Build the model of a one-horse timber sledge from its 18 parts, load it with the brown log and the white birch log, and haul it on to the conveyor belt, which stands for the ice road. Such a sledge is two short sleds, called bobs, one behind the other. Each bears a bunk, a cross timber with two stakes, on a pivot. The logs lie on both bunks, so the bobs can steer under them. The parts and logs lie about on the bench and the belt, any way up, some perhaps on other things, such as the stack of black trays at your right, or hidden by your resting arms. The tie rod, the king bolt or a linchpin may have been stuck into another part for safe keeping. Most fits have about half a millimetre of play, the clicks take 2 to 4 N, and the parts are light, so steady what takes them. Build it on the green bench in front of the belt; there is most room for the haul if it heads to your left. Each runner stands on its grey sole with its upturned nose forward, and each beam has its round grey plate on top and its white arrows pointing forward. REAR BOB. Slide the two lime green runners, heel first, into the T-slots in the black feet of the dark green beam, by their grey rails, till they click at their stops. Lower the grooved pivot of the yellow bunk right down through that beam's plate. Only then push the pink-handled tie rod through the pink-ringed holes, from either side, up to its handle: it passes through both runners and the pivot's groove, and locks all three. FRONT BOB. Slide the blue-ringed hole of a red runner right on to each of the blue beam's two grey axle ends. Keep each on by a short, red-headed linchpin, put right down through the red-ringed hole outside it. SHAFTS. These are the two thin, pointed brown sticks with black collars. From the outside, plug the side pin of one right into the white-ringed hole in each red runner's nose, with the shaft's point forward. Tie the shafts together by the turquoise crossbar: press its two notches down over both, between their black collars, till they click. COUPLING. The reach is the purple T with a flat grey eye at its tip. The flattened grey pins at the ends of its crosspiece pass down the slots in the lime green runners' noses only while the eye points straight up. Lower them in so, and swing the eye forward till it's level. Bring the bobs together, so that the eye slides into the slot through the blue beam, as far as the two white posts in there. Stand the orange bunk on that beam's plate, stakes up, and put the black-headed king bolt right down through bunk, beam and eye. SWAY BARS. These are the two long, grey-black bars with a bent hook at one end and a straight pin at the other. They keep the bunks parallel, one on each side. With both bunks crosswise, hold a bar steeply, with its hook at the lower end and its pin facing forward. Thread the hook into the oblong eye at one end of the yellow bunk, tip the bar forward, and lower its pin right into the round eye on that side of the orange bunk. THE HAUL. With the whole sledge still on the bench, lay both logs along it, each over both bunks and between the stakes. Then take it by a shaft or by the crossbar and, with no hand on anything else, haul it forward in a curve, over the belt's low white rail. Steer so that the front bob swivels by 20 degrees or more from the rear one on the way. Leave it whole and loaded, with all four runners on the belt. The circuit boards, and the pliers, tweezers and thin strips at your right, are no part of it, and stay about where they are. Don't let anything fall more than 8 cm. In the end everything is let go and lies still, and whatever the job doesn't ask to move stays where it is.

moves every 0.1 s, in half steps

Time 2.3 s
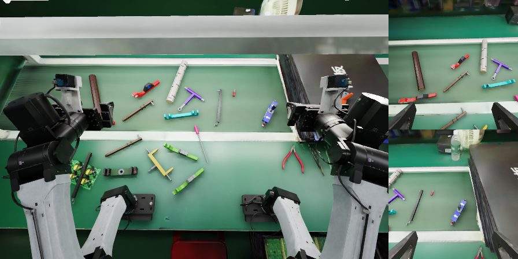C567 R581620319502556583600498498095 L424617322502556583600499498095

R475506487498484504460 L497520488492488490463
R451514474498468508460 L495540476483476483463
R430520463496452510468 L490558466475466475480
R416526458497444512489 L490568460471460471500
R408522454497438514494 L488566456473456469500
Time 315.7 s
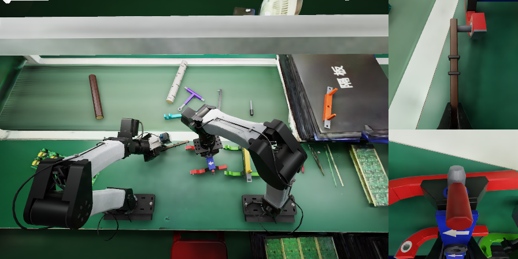C567 R513685295512597477597494525026 L466691307562576518527501404008

L500502494
L500502496
L500502496
L500502496
L500502496
L500502496
L500502496
L500502496
L500502496
L500502496
L499502488496498504492
L499502482494498506492
R498500502 L499500478494498508492
L497498486498498510492
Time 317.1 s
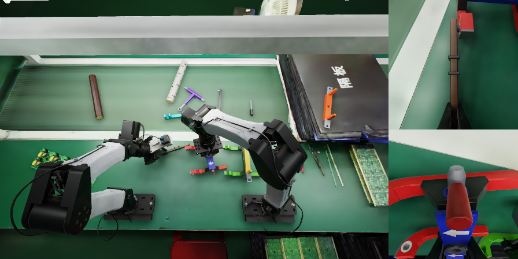C567 R513685295512596477597494525026 L467691302562577514528494404008

R498500506502502500490 L496496496505500512492
R496500508504502502490 L498496494506504510492
R495500512504504502490 L502496492506506508492
R497500512504504502490 L502498494506508508492
R494498510 L500498496506508506492
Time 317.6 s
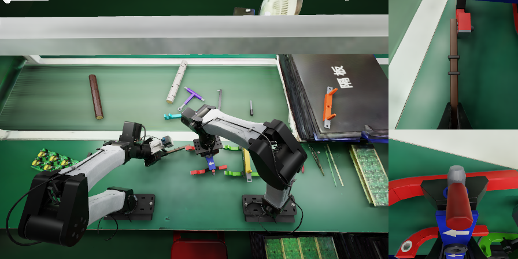C567 R513684295512596476597494525026 L468690301559579514530495405008

R496500506502502502490 L498498504508506506492
R496500502502500500490 L496496510510504506492
R496500502 L496496510510504506492
R496500502 L497498512510504506492
R498500504 L497498512510504506492
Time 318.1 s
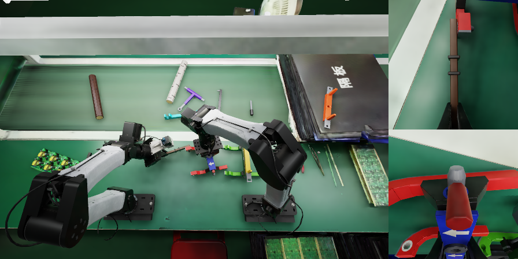C567 R513684295512596476596494526026 L468690300559580514530494405008

R498500504 L497498512510506506492
R498500504 L497498512512506505492
R498500504 L497498512512506505492
R498500504 L497498512510506506492
R498500504 L497498512510504504492
R498500504 L496498510508504504492
R498500504 L498498510506502502492
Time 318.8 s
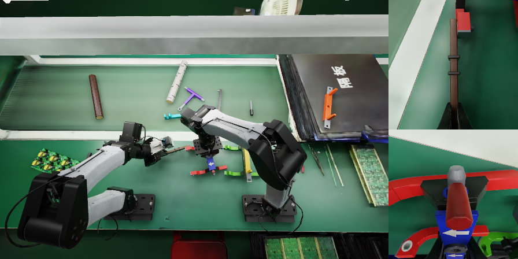C567 R513684294512596476597494525026 L467690301558580515528498404008

R498500506 L498498508
R498500506 L498498506
R498500504 L498498506
R498500504 L498498506
R498500504 L498498506
R498500504 L498498504
R498500504 L498498504
L498498504
L500498504
L500498504
L500498504
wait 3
L500500494498500500514
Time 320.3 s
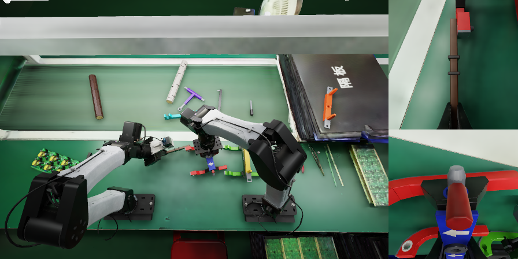C567 R513684295512596476597494525026 L467690301558580515527499404009

L499502486494502500514
L491492484494502500512
R502500496 L490476492
R502500496 L486462505506500496500
R502500496 L485454515510498494500
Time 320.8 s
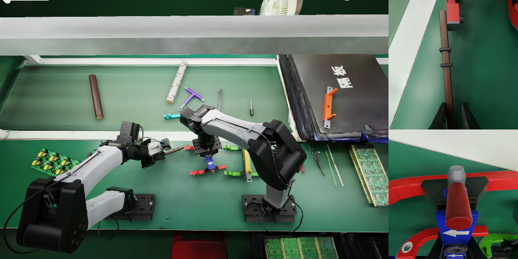C567 R512684295512597478596494526026 L464689298555583512527496404021

R502500496 L493462516510498494500
L501472516510500492500
R502500496 L507480516508500492500
L509482518510500492500
L509480522510500492500
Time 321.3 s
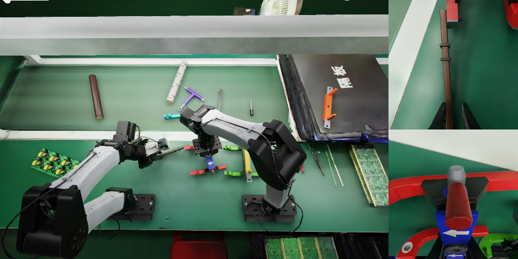C567 R512684295512597478596494526026 L462687297554583512527496404021

L509480522510500492500
L509480522510500492500
L509486516508500492500
L506490510506500494500
L504494508
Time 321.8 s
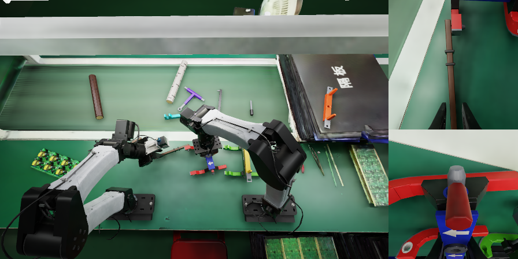C567 R512684295512597478597494525026 L463685299557581514527498404021

L502496504
L502500502
hold
hold
hold
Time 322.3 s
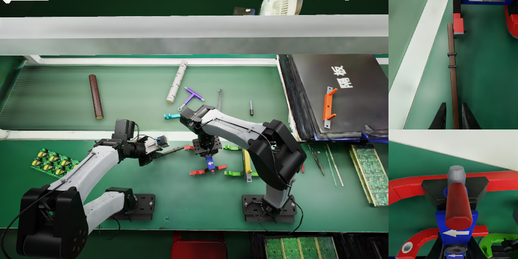C567 R512684295512597477597494525026 L464684300558580515527499404021

L500502496
L500502496
L500504496
L500502496
L500502498
hold
L468504501493496512519
L438504507489492525519
L426504509487490531510
L414506506484492537500
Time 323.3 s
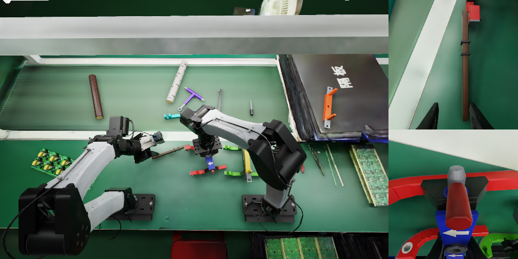C567 R512684295512597477597494525026 L457683303551584517533499406040

L408510498480494541500
L414512496480494539500
L410510496480494541500
L406508494480494541500
L410506496480494539500
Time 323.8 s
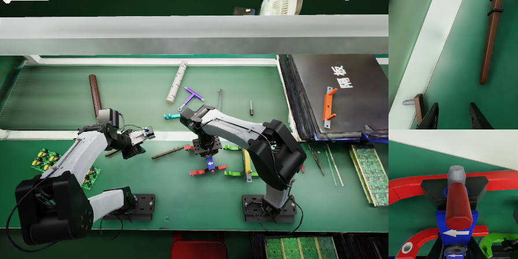C567 R512684295512597477597494525026 L441684306531594513541499409040

L410504498480494539500
L414504496480494537500
L418504494480494535500
L432504491483496531500
L444502493485498525500
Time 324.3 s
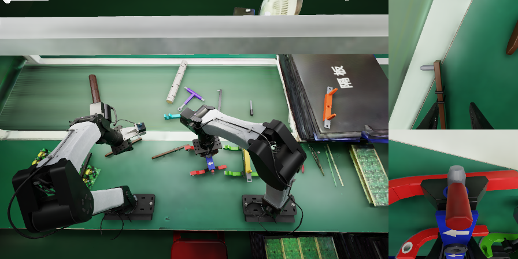C567 R512684295512597477597494525026 L428684308513599507546500411040

L452502494487498521500
L456500498487498517500
L460500496489498515500
L466500496489500515500
L468500493489500513500
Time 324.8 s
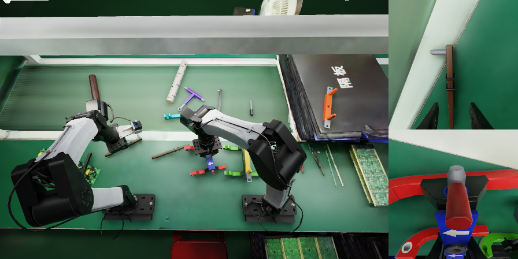C567 R512685295512597477597494525026 L422683310506600505549502413040

L470502495489500513500
L470502495488498511500
L474502493490500510500
L480500491490500508500
L483500489492502506500
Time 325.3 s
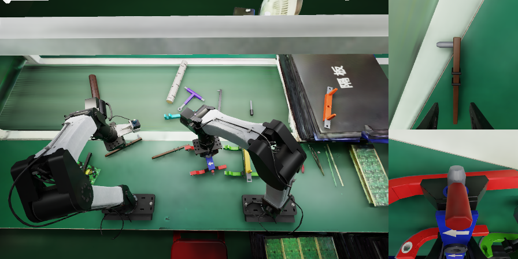C567 R512685295512597477597494525026 L419683310503600504550502413040

L486502491492502506500
L488502491492502504500
L488502491492502504500
L490502490492502504500
L490502490492502504500
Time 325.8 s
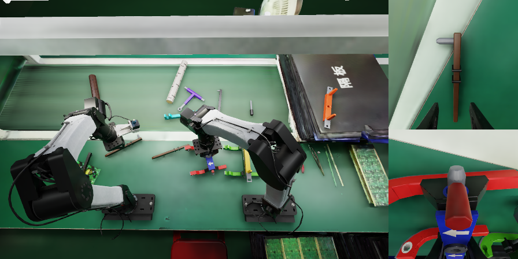C567 R512685295512597477597494525026 L418683310501600502550501413040

L494500492494502504500
L496500496
hold
hold
hold
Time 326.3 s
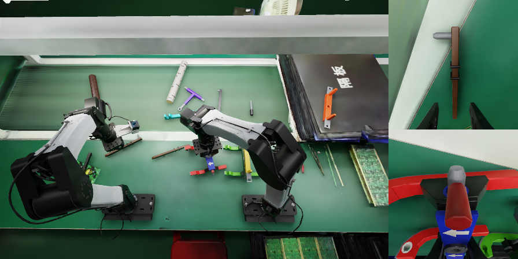C567 R512685295512597477597494525026 L417683309500600500549500413040

hold
L502516508504500500488
L501530512506500500488
L501538516508500500493
L504542508
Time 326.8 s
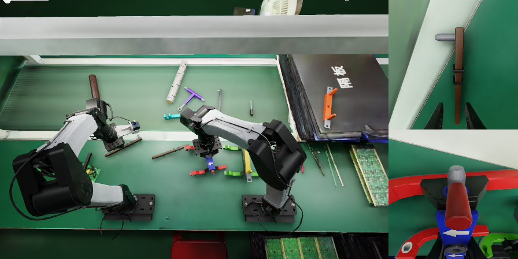C567 R512685295512597477597494525026 L417687310499600501549501413028

L504538504504500498500
L506532502
L506528500502500498500
L508526498
L508526494500500498500
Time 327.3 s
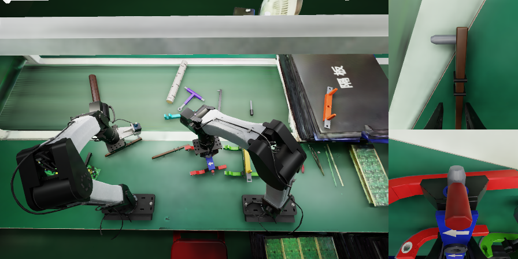C567 R512685295512597477597494525026 L417691310499600501549501413028

L510528492
L508522494498500496500
L508516496
L506510498
L506508500
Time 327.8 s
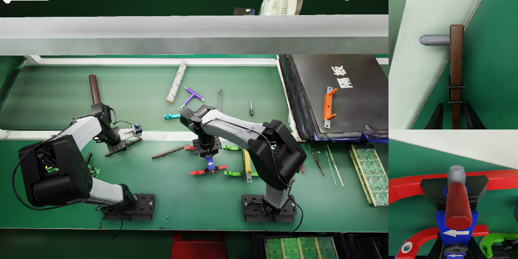C567 R512685295512597477597494525026 L417693309500600498549499413028

L506506502
L506506502
L506506500
L508506498
L506504498
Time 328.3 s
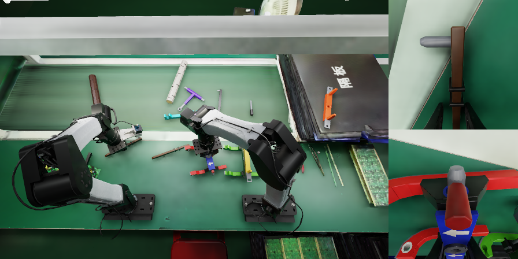C567 R512685295512597477597494525026 L418694309500600499549499413028

L504502500
hold
hold
hold
hold
L500500498500500500471
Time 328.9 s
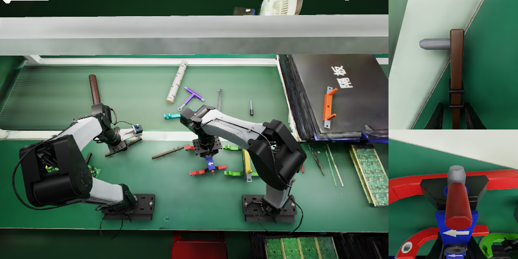C567 R512685295512597477597494525026 L418694309501600500549499413020

L500500498500500502471
L500500498500500502489
L500500498500500502492
L498500498500500502492
L498500498500500502492
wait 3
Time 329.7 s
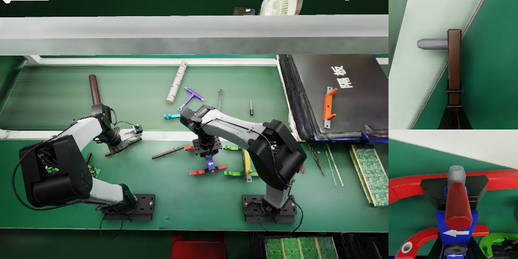C567 R512685295512597477597494525026 L418694309501600500549500413008

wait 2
R502494500 L509476482494498498492
R502490498 L519452467490498496492
R502488498 L520444463488498495492
R500484500500502500490 L534434460492502496492
R498482500500504500490 L544432460494504496492
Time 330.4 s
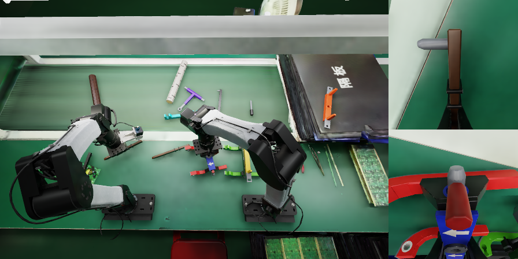C567 R513684294513596476596493525026 L421688303502600496548495413008

R496478502500506502490 L554428458496506494492
R490480504502508504490 L558428453498504494492
R484482507502512504490 L560430451498504494492
R482482507502514504490 L562434453498502492492
R478482507502516504490 L566438455500502492492
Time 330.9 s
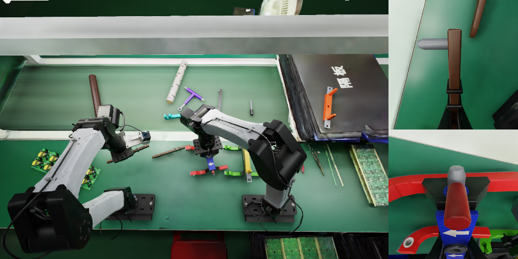C567 R513683294513596476597492523026 L432677296501600497542497409008

R478486507502516504490 L572440457502500490492
R478488505502516504490 L569442465504500492492
R478490505502514504490 L573454467506500490492
R476492507502514506490 L579466468507500488492
R474492509502512506490 L581476468507500488492
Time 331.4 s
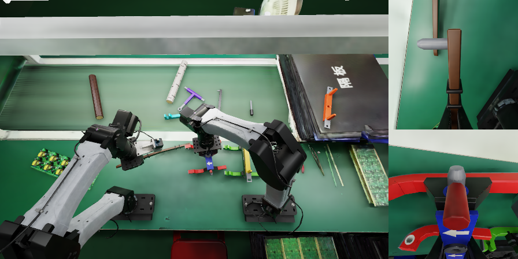C567 R512683295512596476598492516026 L446670289504600502534501406008

R476494509502510506490 L580494462505500486492
R478498509502506506490 L576512459501500486492
R480502507500506506490 L578520460503500486492
R482502507500504506490 L561510481505496488492
R482504505500504506490 L563512485505496486492
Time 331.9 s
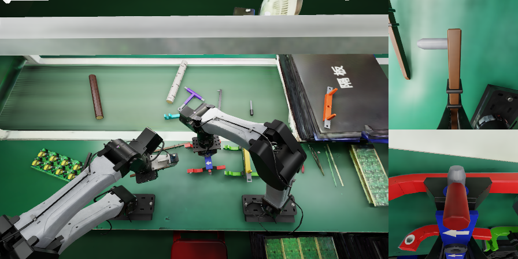C567 R511683295511597476599492515026 L458674279507600502526500404008

R482506505500504504490 L567518485505498484492
R482508505 L579528474505506484492
R484510505 L567518483505504484492
R484510505 L563522481503504486492
R486512503 L559524481503506488492
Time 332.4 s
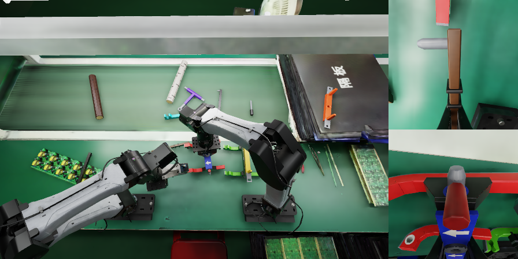C567 R511683295510597477599493514026 L468680273510599502519500402008

R488512503 L555528476502510490492
R488514501 L549522482502510490492
R490514500 L546514492502506490492
R490514498 L534512498502502492492
R492512498 L522512503
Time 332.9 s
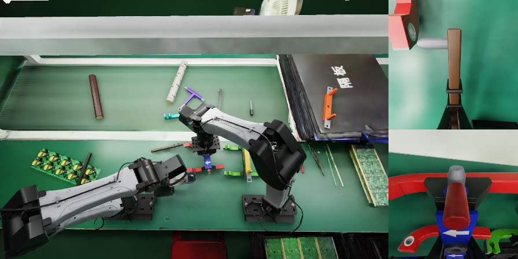C567 R510683296510597477599493514026 L472686268510599500512499401008

R492512498 L512512505500498496492
R492512498 L510510506
R492512498 L512508505500498498492
R492510498 L510508506
R494506498 L510508506500498498492
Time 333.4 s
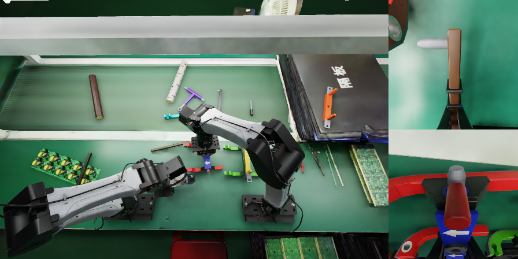C567 R510684296510597477599493513026 L472690267508600499513498401008

R494504498 L510504506
R496502498 L512498507
R496502500 L514494507502500494492
L514494507502500494492
L514494505
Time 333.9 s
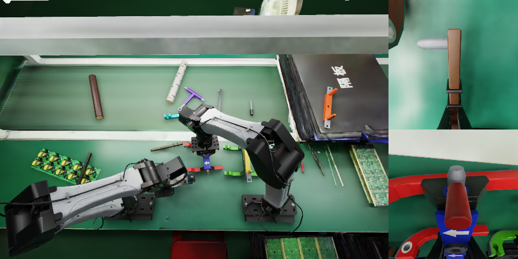C567 R510684296509597476599494512026 L471691267508600499513498401008

L512494505
L512494505
L510494504
L508494504
L508494504
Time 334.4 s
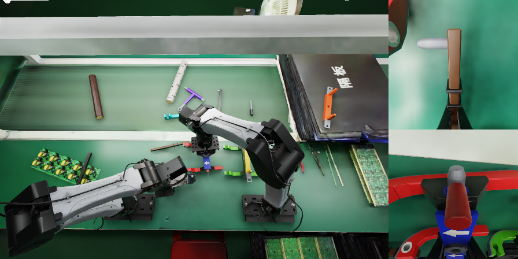C567 R510684296509597476599494512026 L472691268509600499513498401008

L506494504
L506494502
L506496502
L504498500
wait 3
L500500506502502500492
L503500512504504498492
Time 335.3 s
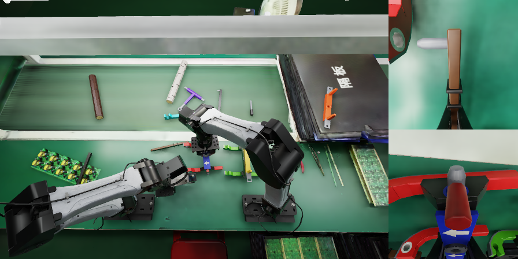C567 R510684296509597476599494512026 L473690268510599500513498401008

L503500516506504498492
L503500516506504498492
L501500516506504500492
L499500516
L497502512
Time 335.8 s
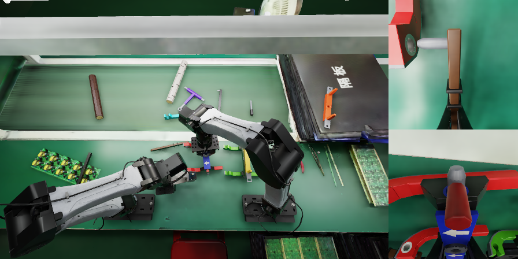C567 R509684296509597476599494512026 L474690270512599501511500401008

L496502508
L496502506
L496502506
L496502506
L496502504
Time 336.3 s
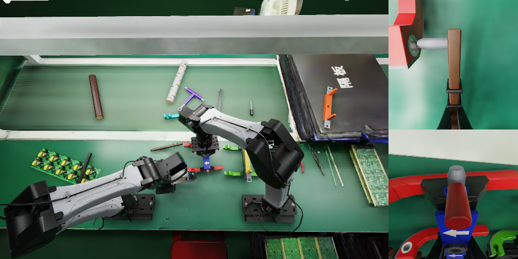C567 R509684296509597476599494512026 L474690271512599501510500401008

L496502504
hold
hold
hold
hold
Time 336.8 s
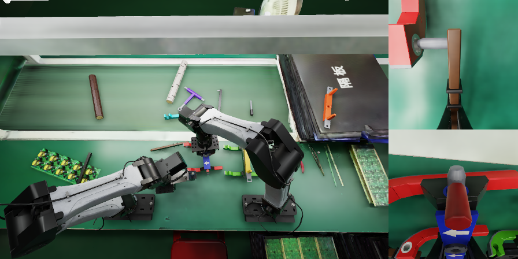C567 R509684296509597476599494513026 L473690272512599503511501401008

hold
L498502500500500498492
L498504502502500498492
L498506502
L498506504
L496504508
L496504510500498498492
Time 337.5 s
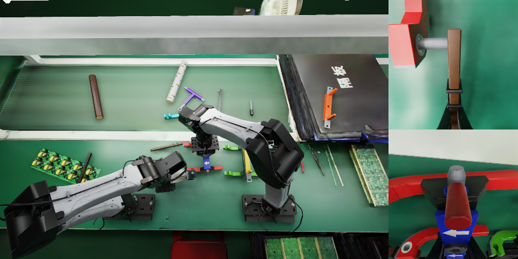C567 R509684296509597476599494512026 L473690273512599503510502401008

L498502508
L500502504
hold
hold
hold
hold
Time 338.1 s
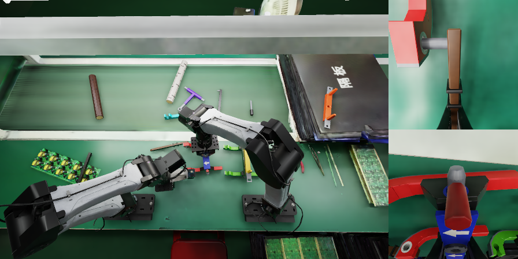C567 R509684295509597476599494512026 L473691273512599503510502401008

L502502506502500498492
L503500512502504498492
R500500498 L501500518
R502500498 L501500522
L501498514
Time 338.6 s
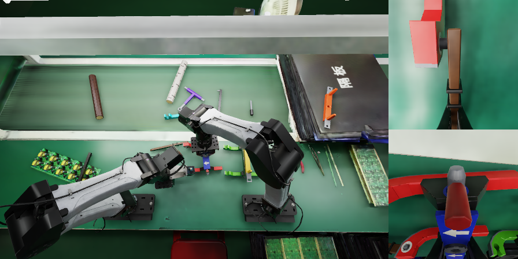C567 R509684295509597476599494513026 L473691276514599504511503401008

R504500496498500498490 L503498512502504500492
R504498494 L501496514
R506498492496498498490 L501496518504498502492
R504500492 L501496514
R504500492 L502494510502500502492
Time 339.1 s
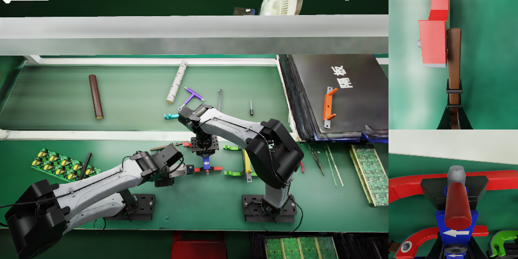C567 R509684295509597476599494513026 L472691278514599504510503401008

R502500498498500498490 L502496506500500502492
R502498502500500500490 L500498500498502502492
hold
hold
hold
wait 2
